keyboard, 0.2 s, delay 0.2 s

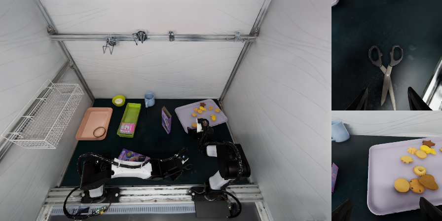R 218 835 525, -22 42 88, 97 7 21, 94. L 86 847 257, 51 78 36, 57 0 -82, 58. Camera 927, 1 78 63, 100 -1 0

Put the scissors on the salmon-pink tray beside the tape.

L> d11 f9 w4 l2
